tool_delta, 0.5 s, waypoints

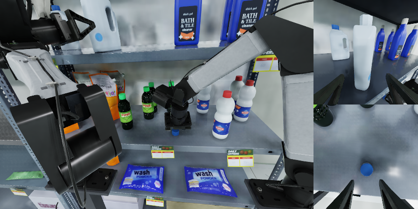R 68 369 492, 1 88 48, 100 -1 0, 56. L -226 -38 478, 56 -11 82, 82 -10 -57, 91. Camera 420, -2 45 90, 100 5 0

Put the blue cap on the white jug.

R502500538500500499500 L500490558487502508501
